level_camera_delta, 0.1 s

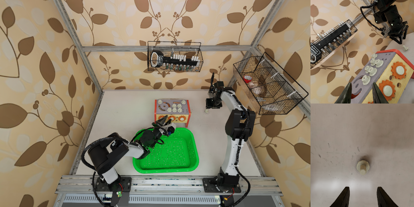R 405 793 605, 0 97 25, 100 1 -1, 43. L 69 663 424, 59 -14 79, 64 68 -36, 33. Camera 875, -1 77 63, 100 1 0

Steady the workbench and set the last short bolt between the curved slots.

R500501501500500500499 L500500500500500500501
